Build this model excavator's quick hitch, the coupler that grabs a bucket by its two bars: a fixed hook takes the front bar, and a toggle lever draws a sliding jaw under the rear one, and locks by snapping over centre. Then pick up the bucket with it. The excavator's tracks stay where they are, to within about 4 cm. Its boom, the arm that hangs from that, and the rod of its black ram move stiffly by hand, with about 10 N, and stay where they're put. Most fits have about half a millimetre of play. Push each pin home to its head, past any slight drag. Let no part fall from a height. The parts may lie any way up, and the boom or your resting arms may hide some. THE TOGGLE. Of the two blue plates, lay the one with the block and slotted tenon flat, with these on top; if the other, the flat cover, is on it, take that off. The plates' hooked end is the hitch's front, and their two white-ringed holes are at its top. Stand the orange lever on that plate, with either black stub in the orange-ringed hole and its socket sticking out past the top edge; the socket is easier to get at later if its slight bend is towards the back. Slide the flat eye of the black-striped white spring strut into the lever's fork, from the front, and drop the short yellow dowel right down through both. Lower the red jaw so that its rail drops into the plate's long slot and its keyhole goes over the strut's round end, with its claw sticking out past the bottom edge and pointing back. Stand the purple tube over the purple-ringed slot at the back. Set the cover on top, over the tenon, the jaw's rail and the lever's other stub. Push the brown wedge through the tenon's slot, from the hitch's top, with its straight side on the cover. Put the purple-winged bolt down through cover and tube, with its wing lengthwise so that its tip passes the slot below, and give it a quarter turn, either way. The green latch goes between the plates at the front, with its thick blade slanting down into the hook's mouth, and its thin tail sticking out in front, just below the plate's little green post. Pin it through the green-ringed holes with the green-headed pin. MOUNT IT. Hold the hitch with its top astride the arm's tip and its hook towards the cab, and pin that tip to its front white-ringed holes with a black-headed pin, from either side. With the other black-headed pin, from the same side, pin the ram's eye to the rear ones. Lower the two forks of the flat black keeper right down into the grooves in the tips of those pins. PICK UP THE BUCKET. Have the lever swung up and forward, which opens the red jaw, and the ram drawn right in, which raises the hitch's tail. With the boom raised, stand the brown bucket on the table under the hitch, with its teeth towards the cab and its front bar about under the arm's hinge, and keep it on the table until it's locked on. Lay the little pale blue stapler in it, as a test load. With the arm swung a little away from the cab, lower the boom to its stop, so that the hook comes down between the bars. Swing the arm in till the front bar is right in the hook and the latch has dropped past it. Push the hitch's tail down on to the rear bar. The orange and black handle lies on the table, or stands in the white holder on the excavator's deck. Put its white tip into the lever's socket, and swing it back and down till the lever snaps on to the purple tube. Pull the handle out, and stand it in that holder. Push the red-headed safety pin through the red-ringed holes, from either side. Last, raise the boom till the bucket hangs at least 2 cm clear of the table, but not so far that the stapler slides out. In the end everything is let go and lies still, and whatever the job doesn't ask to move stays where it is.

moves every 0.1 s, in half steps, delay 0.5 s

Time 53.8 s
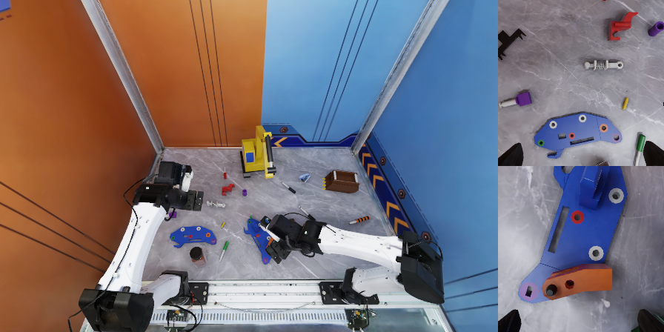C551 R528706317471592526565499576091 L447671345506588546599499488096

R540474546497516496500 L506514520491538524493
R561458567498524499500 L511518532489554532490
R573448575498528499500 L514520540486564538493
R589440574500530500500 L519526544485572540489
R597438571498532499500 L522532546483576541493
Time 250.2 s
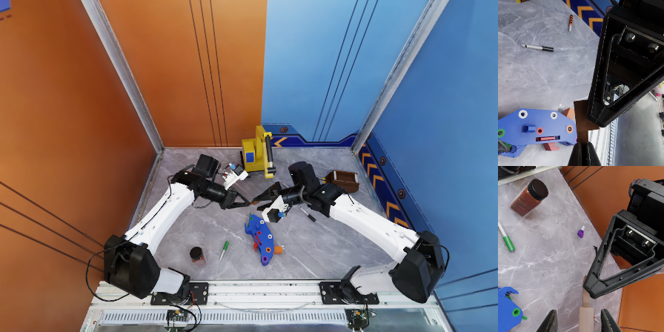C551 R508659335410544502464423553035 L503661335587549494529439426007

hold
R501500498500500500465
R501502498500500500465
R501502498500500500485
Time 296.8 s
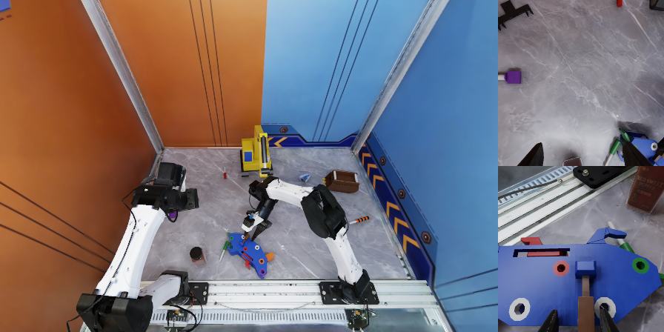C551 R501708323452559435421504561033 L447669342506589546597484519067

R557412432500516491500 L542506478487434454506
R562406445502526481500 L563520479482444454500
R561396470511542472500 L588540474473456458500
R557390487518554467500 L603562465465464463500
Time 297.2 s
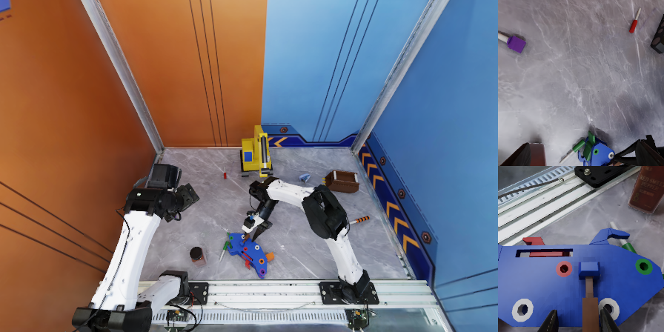C551 R503708322453561436421503561033 L446665339505588548575465556086

R561392498523568467500 L612580456460474472500
R567398499523576467500 L611582454461480479500
R570406502521584475500 L609582457468492489500
R567412508520588481500 L609578462473502496500
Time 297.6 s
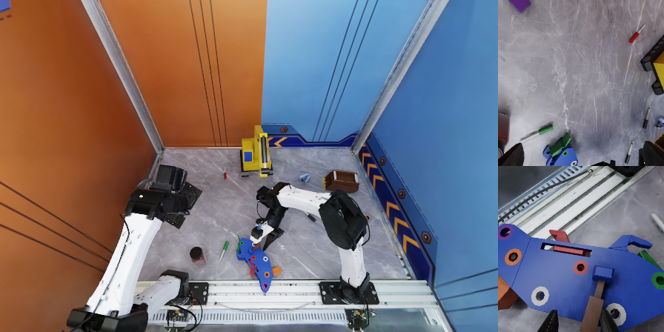C551 R514704313460569440425513565033 L453664336510588546547455576094

R565422522518592491500 L607582463477514502500
R562428537516596499500 L601588464480524508500
R564436555513598506500 L582584464484524510500
R562442565510598511500 L567576463486524511500
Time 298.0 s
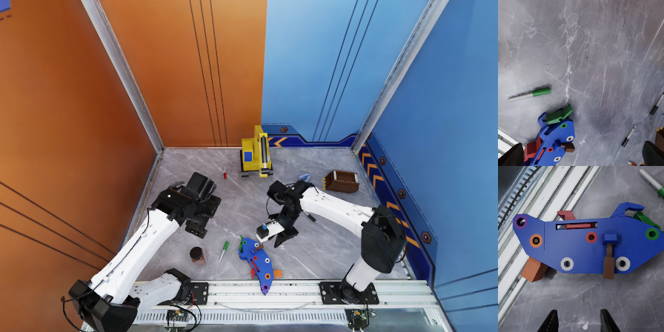C551 R526692314464586464449514585033 L471676329519594530538465586094

R563444572509598518500 L542556469489516510500
R563446572511598519500 L523544471491510509500
R566442570516598523500 L506530478492504507500
R567438568519598525500 L495522482492500507500
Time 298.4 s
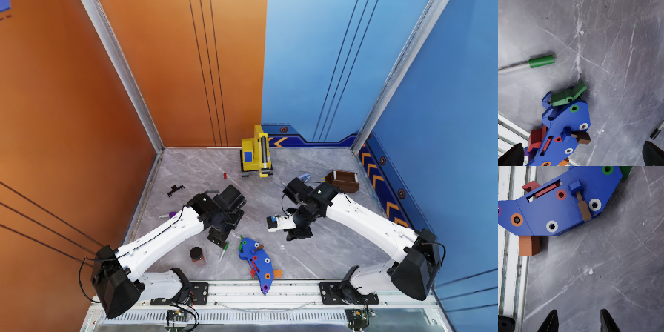C551 R538685319468594492491506599033 L489688322519597516550476584094

R573434564523598526500 L490518489492498507500
R577432561526596528500 L488516488492498507500
R576430554531592528500 L488516488492500507500
R576428550534588527500 L488516488492500507500
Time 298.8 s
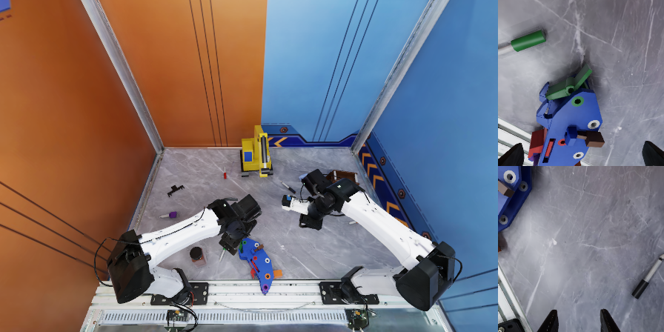C551 R553682331475596510541501591033 L497695319518598511559480578094

R561430538534574527500 L488514488492500507500
R551432533534562525500 L488512488493500505500
R525436526534542525500 L492506489496500505500
R509438522533528523500 L495502493
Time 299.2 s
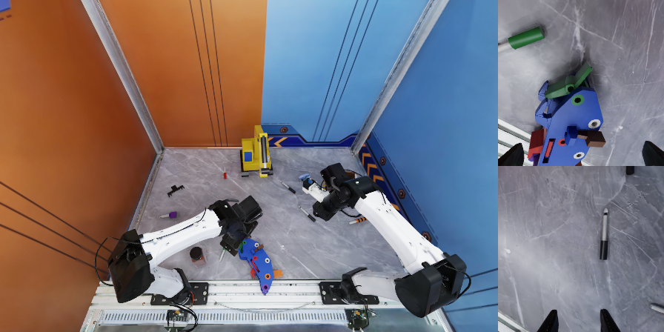C551 R569679340486596525580496560033 L498696319518598511559480578094

R490442520532514522500
R482446518530506521500
R476446517529502523500
R476446517529500523500
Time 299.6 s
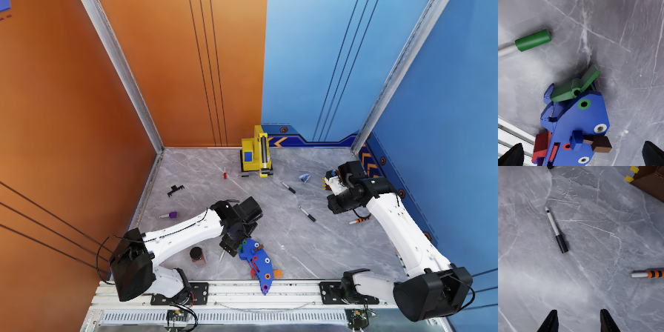C551 R584677344499594534597493525033 L497698318515598509559483579094

R474446517529500523500
R473446518530500521500
R474450517528498520500
R476462513521498517500
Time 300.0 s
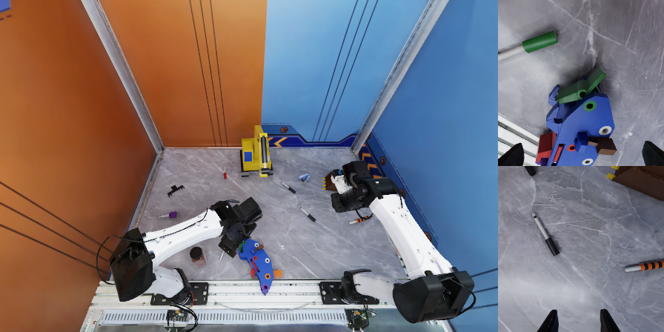C551 R586676344501594535598493516033 L496698317514599508559485579094

R480476510512496512500
R486488506505496509500
R491494505502498505500
R496498503
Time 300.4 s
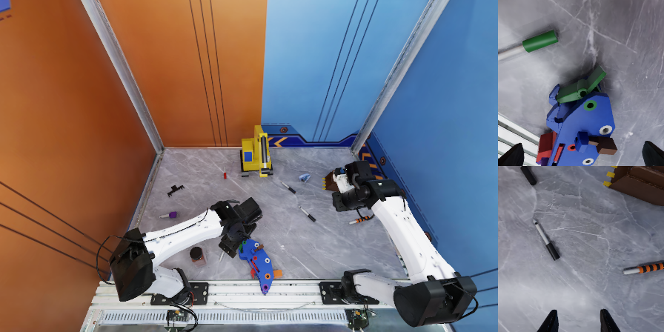C551 R586673345500591541599494514034 L496698317514599508560485579094

hold
hold
hold
L489498490494508504483
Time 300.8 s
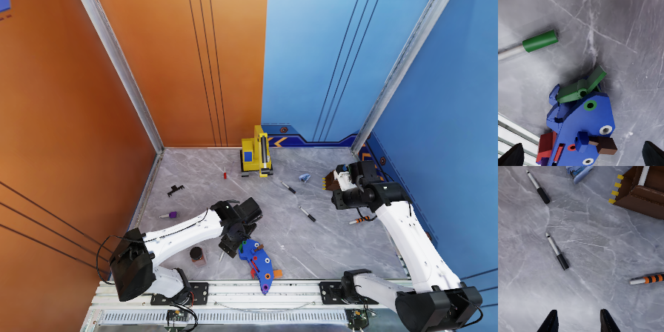C551 R584669346494588547599499515034 L496698317514599508560485579094

L476498480488518507483
L466492475481526511473
L459486474477532511482
L458480477474536508474
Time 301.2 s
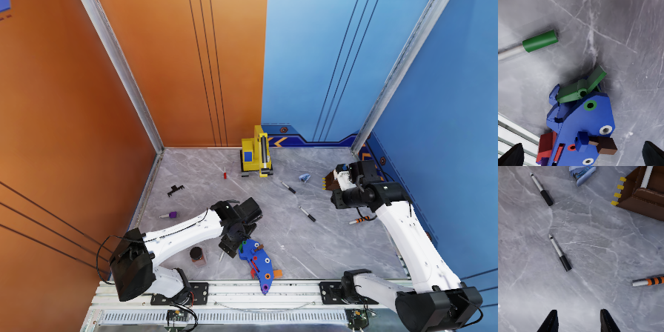C551 R583669347493588547599500515034 L496698317514599508560485579094

L459480474471540506483
L465490472460548501480
L469496472451554496488
L475512488442554488494
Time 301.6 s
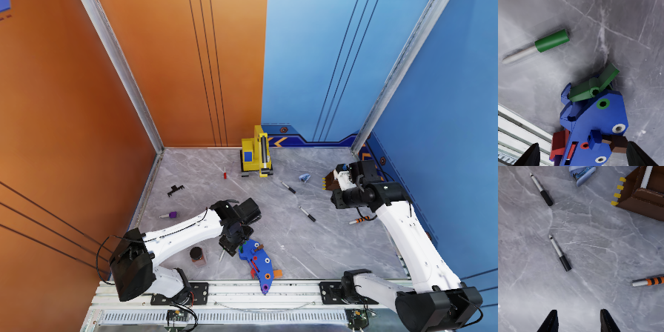C551 R583669347493588547599500515034 L493698314512599502565491575065

L480520499435552478500
L495528529445550471500
L511530552458548467500
L535530570478546467500
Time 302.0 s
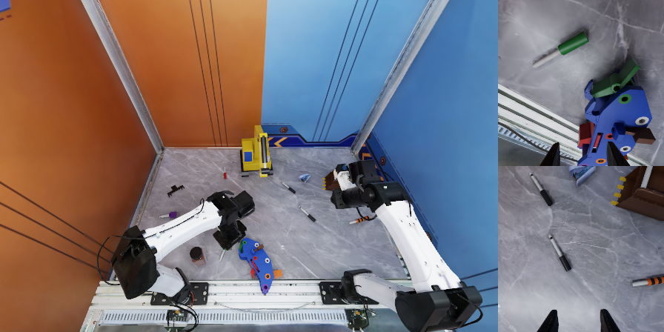C551 R583669347493588547599500515034 L488696312509599486577503564036

L548530581492546470500
L542522560497534479500
L527516540496524485500
L508506511493514492500
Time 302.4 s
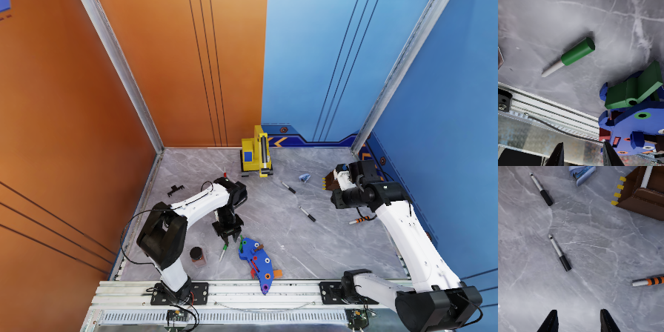C551 R583669347493588547599500515034 L486701317509590457588513546033

L501498498493508497500
L496496489492506498500
L494496488491504500500
L494496490491502500500
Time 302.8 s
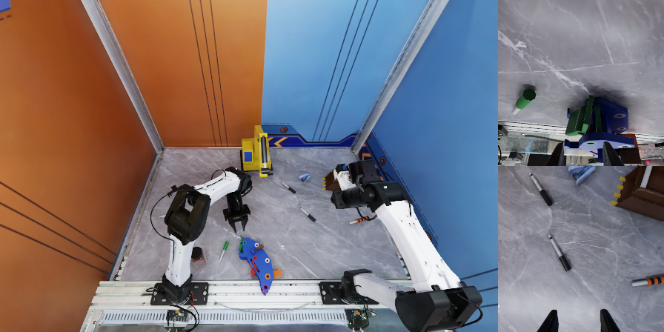C551 R583669347493588547599500515034 L493708331512587452596502528033

L494496490491502500500
L495496491493502501500
L497498492
L498498495
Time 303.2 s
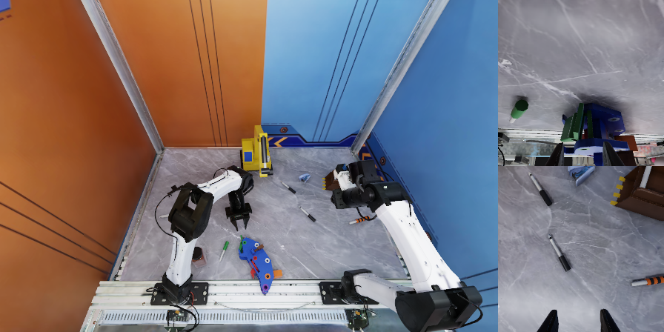C551 R583669347493588547599500515034 L495708333513587452597499524033

hold
hold
hold
hold
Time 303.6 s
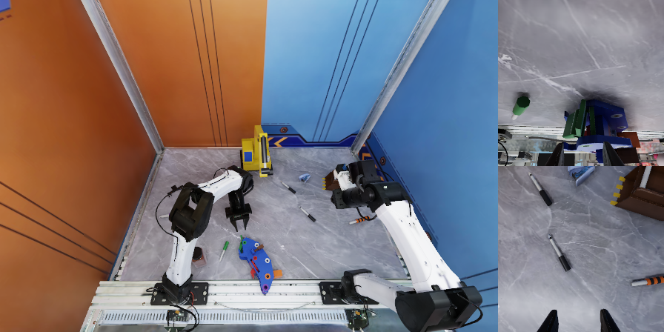C551 R583669347493588547599500515034 L494708331512586450597500523033

L508512502504498497500
L514522502504496495500
L514534494
L510544483500498500500
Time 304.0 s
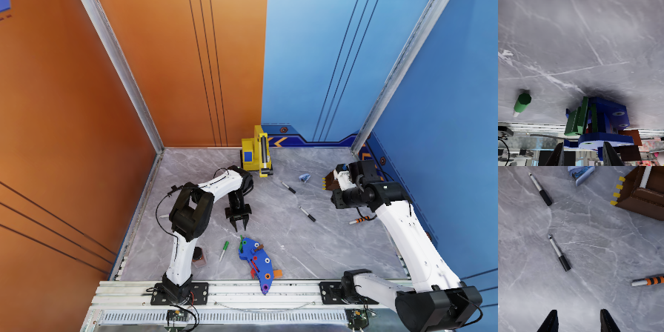C551 R583669347493588547599500515034 L494708331512585449597500522033

L510542478
L510536483
L507530486
L502528486501496503500
L503518490502496501495
L503512495502498501495
